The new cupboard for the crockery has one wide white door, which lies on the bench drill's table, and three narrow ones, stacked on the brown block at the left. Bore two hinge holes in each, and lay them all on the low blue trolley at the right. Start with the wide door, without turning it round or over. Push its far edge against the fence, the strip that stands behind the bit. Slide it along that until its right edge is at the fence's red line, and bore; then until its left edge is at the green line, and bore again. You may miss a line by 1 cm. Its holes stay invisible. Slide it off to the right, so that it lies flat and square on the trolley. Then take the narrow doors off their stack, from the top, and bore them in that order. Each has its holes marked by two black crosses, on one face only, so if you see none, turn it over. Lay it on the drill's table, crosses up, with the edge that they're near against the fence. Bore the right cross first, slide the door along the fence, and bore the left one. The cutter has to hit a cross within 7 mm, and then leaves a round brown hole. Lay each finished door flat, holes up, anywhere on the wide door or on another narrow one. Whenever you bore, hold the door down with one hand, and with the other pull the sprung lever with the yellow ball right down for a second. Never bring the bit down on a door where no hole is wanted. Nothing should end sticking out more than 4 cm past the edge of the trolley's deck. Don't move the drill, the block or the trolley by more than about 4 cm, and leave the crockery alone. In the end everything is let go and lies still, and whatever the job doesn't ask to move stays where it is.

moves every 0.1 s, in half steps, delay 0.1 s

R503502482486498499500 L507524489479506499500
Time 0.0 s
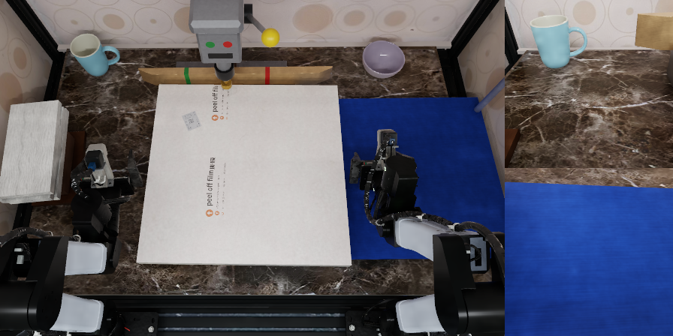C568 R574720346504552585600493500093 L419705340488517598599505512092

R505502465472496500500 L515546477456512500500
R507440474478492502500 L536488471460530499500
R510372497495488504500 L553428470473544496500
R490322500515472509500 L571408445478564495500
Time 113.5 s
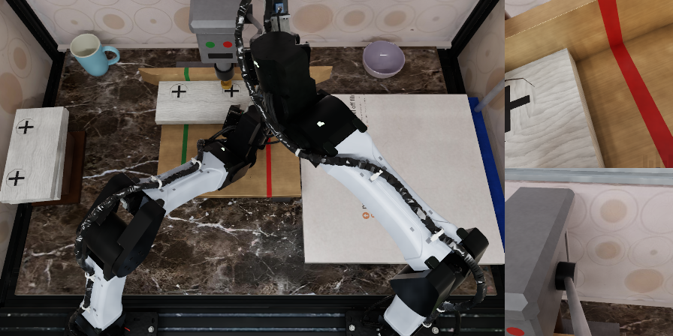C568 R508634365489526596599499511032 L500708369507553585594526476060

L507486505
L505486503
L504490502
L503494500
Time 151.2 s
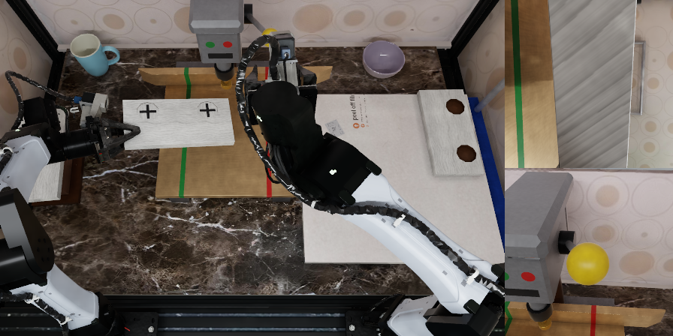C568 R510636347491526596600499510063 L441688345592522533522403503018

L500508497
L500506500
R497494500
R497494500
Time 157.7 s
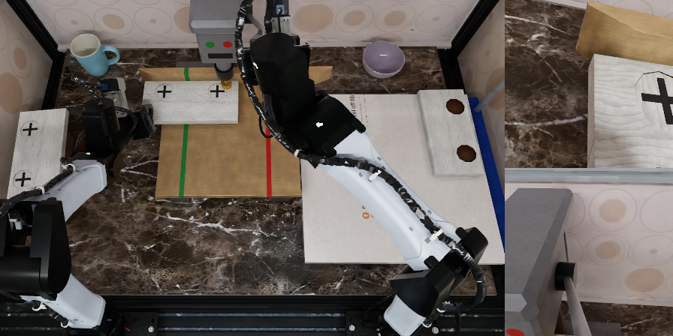C568 R508635365490526596599500510032 L433707371511554583597476502060

L544514513
L544512513
L540512514
L540512514
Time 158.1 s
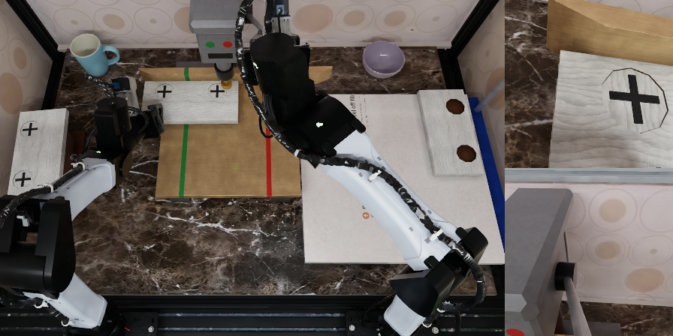C568 R508635365490526596599500510032 L439707371512554583597476501060

L540512511
L546512512
L547512511
L544512510
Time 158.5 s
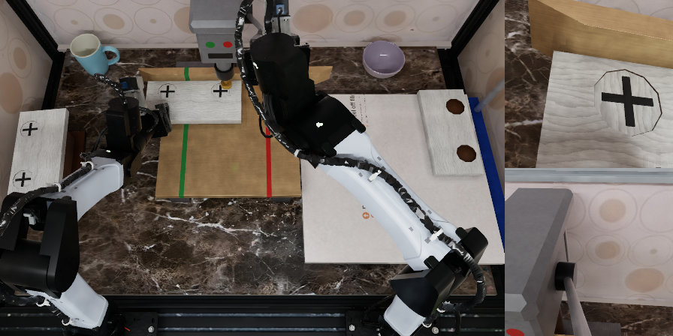C568 R508635365490526596599500510032 L443707372509554584597478503060

L533514509499502496500
L526514510
L523516510499504496500
L523514510499504496500
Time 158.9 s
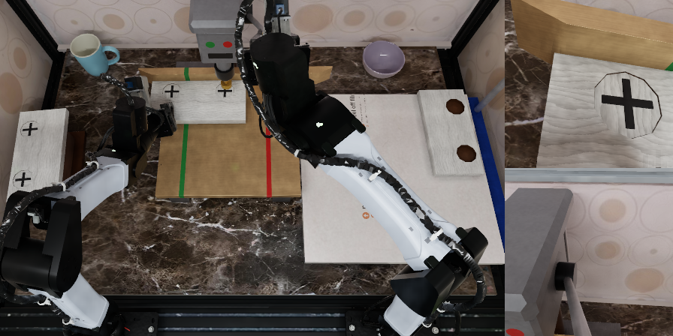C568 R508635365490526596599500510032 L445707372509554584597477504060

L522514508499504496500
L522514508499504496500
L521514506497506497500
L520510502497506497500
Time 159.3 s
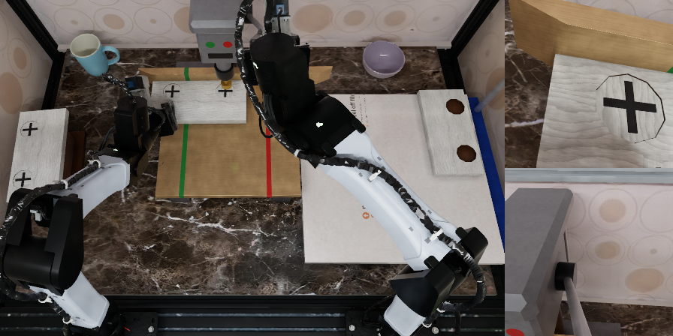C568 R508635365490526596599500510032 L445708373508553584597477505060

L516508500497506497500
L512506498
L507506497
L502506496
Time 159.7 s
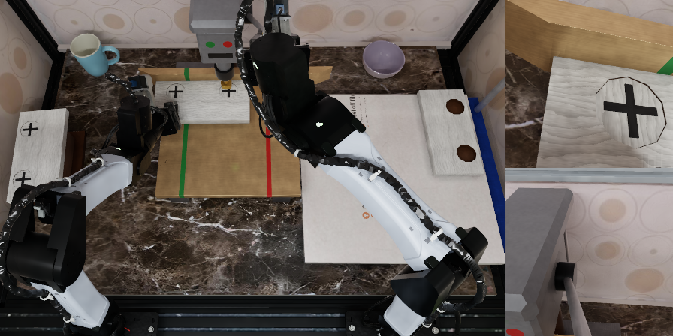C568 R508635365490526596599500510032 L447708374511553584597475503060

L502506496
L500506497
L499506496
L497506497
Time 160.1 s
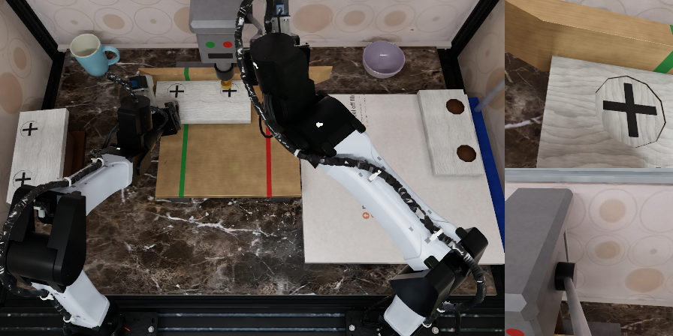C568 R508635365490526596599500510032 L448708374512553584597475502060

L497506497
L497506497
L497504497
L497504497
L497504497
L478504479493500503500
L460502463488498507500
L470462450494500512500
L486420442504498515500
L536426453510504522500
L580442469515512529500
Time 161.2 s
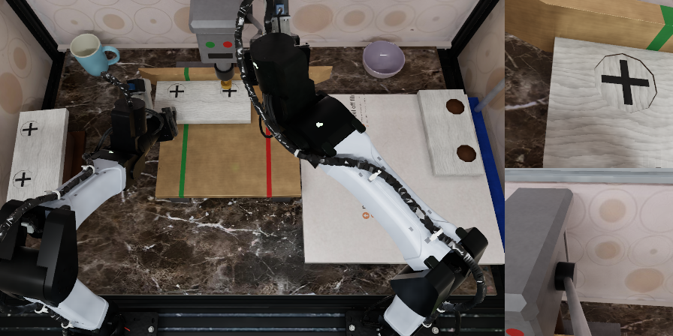C568 R508635365490526596599500510032 L448704367514556582597478499060

L605480477512514534500
L600496483510512538500
L588496501511506542500
L584490514512502544500
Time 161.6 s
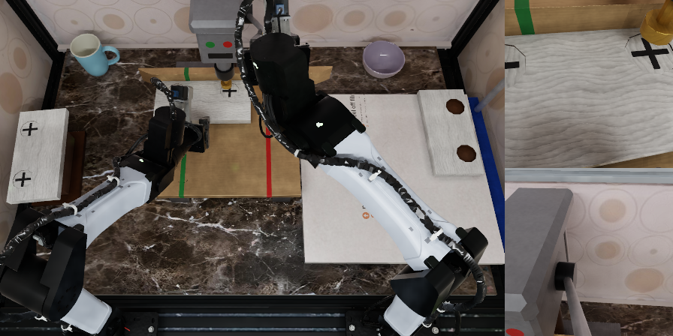C568 R508635365490526596599500510032 L471703361521556580598491481060

L587474535518498545500
L592464549521494545500
L595466560526492535500
L594472562527490527500
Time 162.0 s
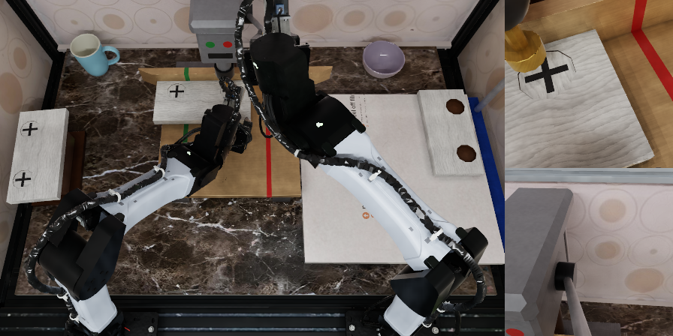C568 R508635365490526596599500510032 L493702364519556581595510471060

L537508542518486522500
L482538525509482518500
L452528513506480513500
L448506519509480508500
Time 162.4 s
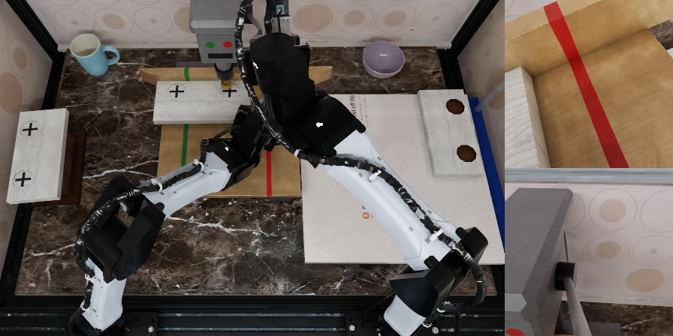C568 R508635365490526596599500510032 L506707367516554582592521468060

L458490521511482504500
L461492521510484502500
L464492519510484502500
L464492519510484502500
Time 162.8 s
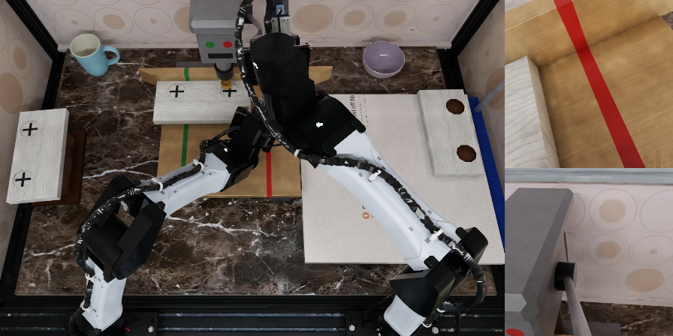C568 R508635365490526596599500510032 L505708367514554583593522470060

L469492515508486504500
L479492512507490502500
L489492506504494502500
L496496501
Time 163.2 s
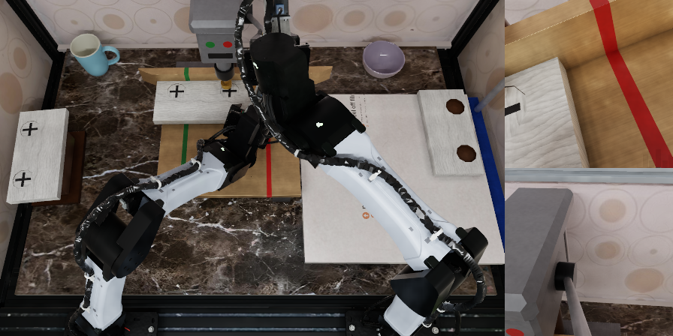C568 R508635365490526596599500510032 L501707369509551585594524476060

hold
hold
hold
hold
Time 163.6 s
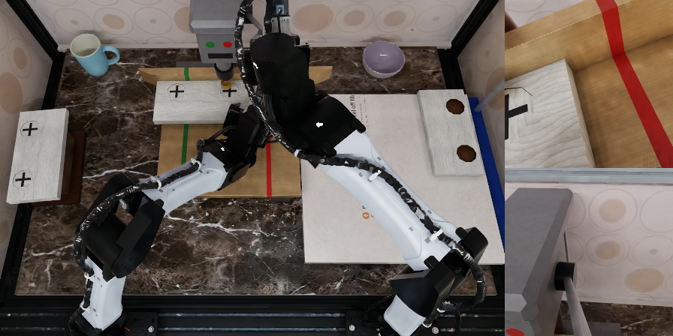C568 R508635365490526596599500510032 L500707370507551586594525477060

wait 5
L487500497499498498500
L475500497
L459498497499494498500
L448490499500490497500
L438490499499490498500
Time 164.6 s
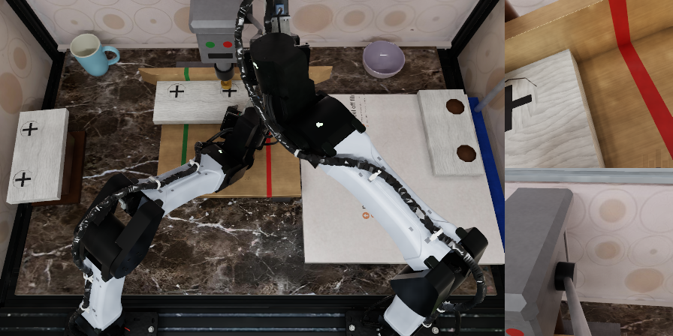C568 R508635365490526596599500510032 L497708369506551586594526478060

L438490499499492498500
L450490499
L457490501
L468490502
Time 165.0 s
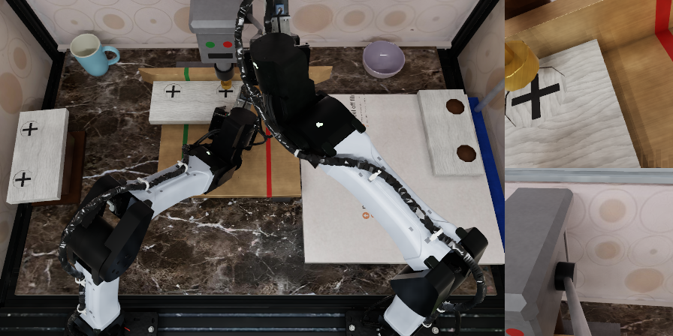C568 R508635365490526596599500510032 L491708369504551586595525480060

L476490502
L478490502
L478490502
L476496499
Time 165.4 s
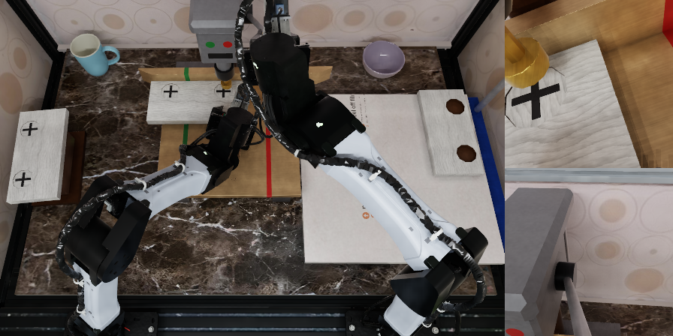C568 R508635365490526596599500510032 L490708369505551586595525480060

L475500497496494501500
L512490496496500495500
L549478494497506490500
L527450483497508477500
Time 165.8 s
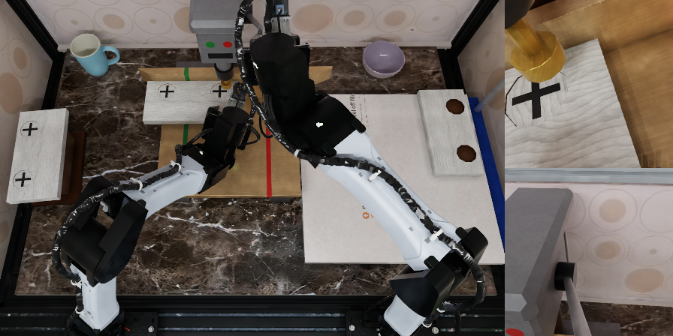C568 R508635365490526596599500510032 L487708369504552585595525481060

L501422473499508464500
L453428471499504457500
L415442474499498454500
L393470489496492457500
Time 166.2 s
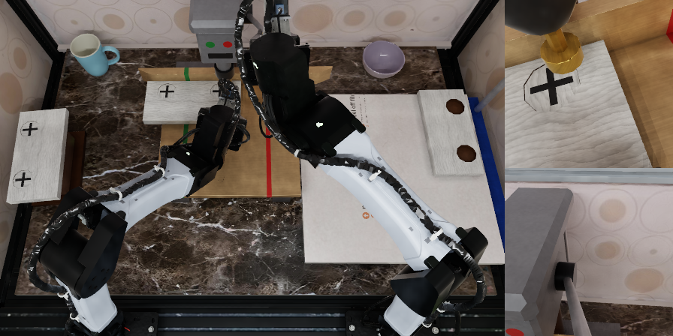C568 R508635365490526596599500510032 L482702364510554584597513480060

L395490495494492461500
L407488506496494460500
L410476516500496459500
L407458529507494458500
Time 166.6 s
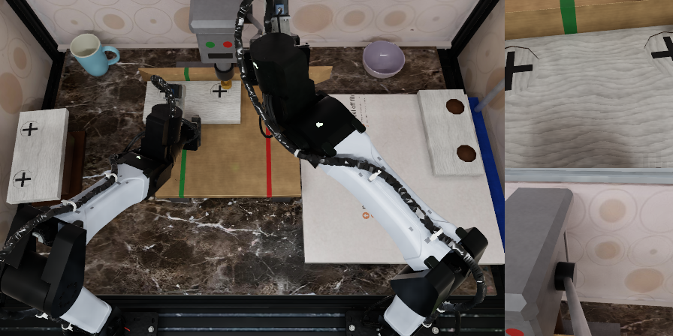C568 R508635365490526596599500510032 L458703363509558581599497490060

L405450536511492460500
L416466542514490466500
L423486547514490473500
L473518543508498481500
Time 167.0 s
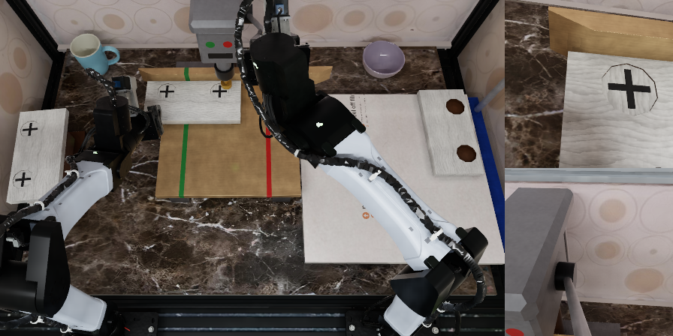C568 R508635365490526596599500510032 L437701367508556583598482503060

L512550537503506487500
L534542526501510492500
L538514521507510492500
L531492516508508494500
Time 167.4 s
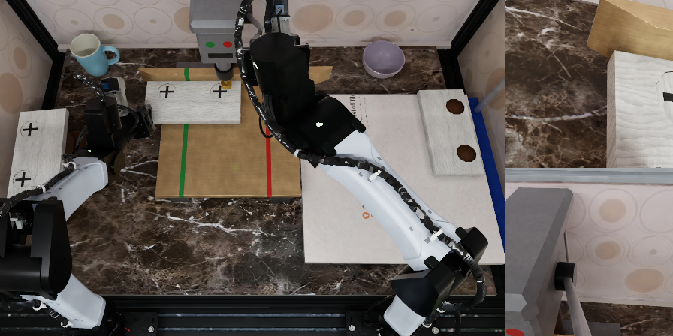C568 R508635365490526596599500510032 L432708371507557582597478506060

L530494514506508495500
L529496513505506493500
L529496513505506493500
L523496512503506495500
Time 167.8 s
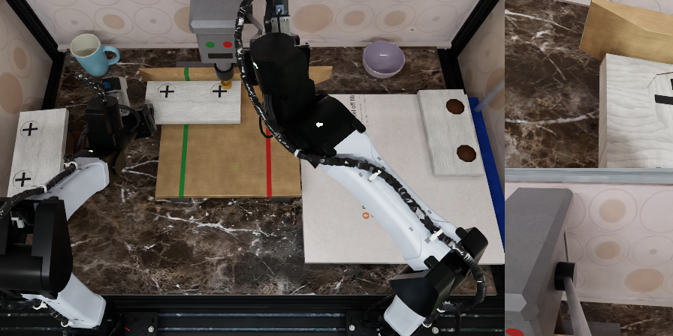C568 R508635365490526596599500510032 L433708371509556582597477505060

L513494510505504496500
L505492509
L502492506
L501492504
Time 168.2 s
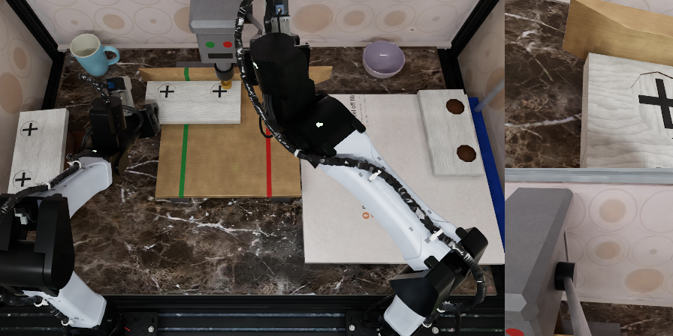C568 R508635365490526596599500510032 L435708372512555583597475502060

L499492506
L500492503
L500496503
hold
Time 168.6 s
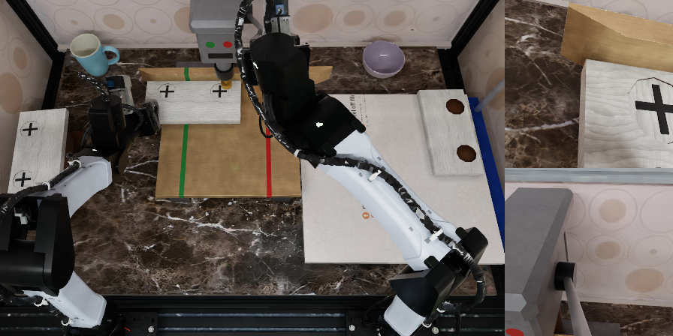C568 R508635365490526596599500510032 L435707373512554583597475502060

hold
L510506497
L521514494
L529514495
L531516493
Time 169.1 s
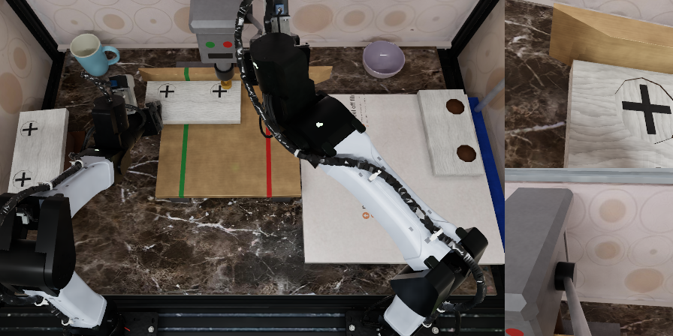C568 R508635365490526596599500510032 L439707373514553584597474500060

L522516492497494503500
L516514495497494503500
L521514494
L526514494
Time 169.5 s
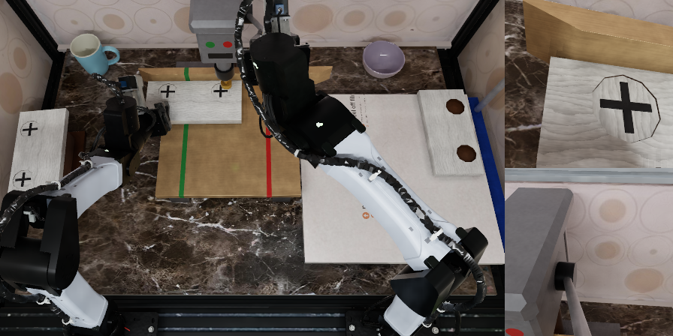C568 R508635365490526596599500510032 L442707373512553584597476501060

L526512494
L526512494
L519510495
L512510496
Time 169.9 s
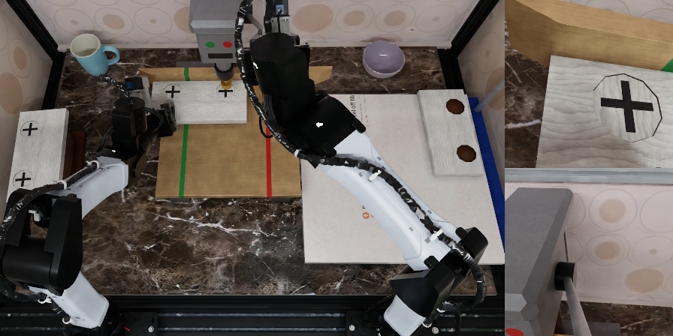C568 R508635365490526596599500510032 L445708373511553584597476502060

L507510497
L506510498
L506510495
L505510496
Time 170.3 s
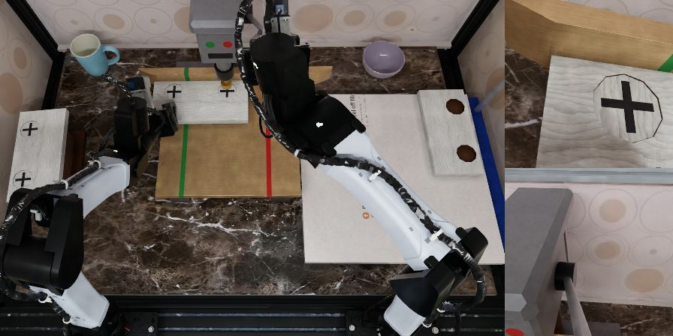C568 R508635365490526596599500510032 L446708373511553584597476502060

L505510496
L503508495
L503508495
L503508495
L503508495
L502508496
L502508496
L502508496
L502508496
L500506497
L500506497
L500504497
L500506497
L500506497
L500506497
L500506497
L500504497
L500504497
L500504497
L500504497
L483496495499504508500
L468486492500510516500
L465488495502514524500
L467488494502518532500
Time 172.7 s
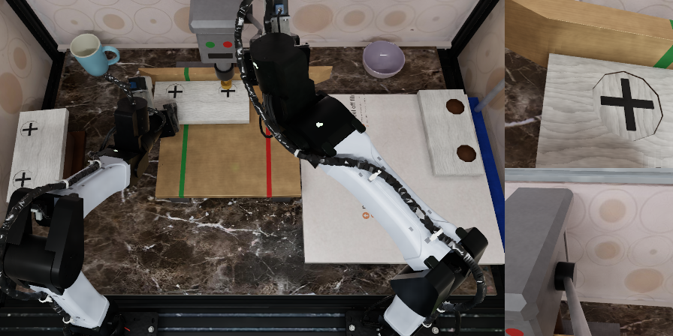C568 R508635365490526596599500510032 L447708372514553584597477499060

R502534483506502501490 L466502496503510526500
R502568468508502501490 L468516495502504522500
R501608460511502501490 L468530495500498516500
R500638462508502501490 L468542495500494513500
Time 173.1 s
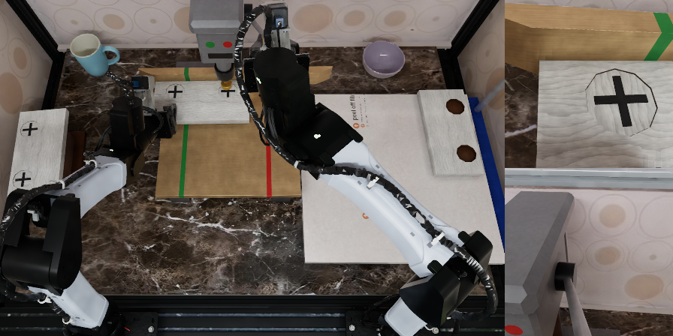C568 R508638363490518598599499511032 L447707372517553583598484490060

R500654472505502503490 L468546495499494511500
R500662484504502505490 L467550494496492511500
R501652494499504506490 L467554491492492512500
R500646500495504507490 L464558488489492512500
